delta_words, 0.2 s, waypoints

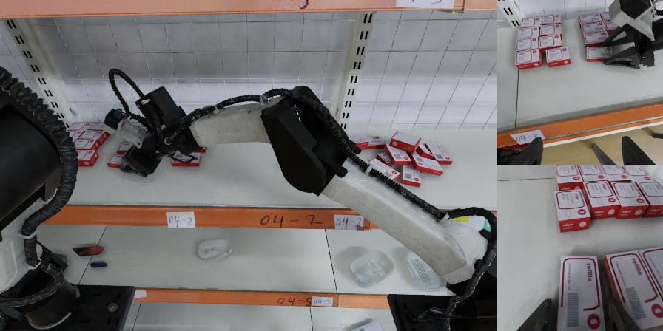R -298 458 535, -80 56 23, 23 -6 97, 50. L -406 336 360, 17 65 74, 98 -1 -21, 68. Camera 473, -2 67 74, 100 3 0

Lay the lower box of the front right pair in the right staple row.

R right 17 up 32 away 1 tipaway 0 open 1 L away 1 tipaway 0 open 1
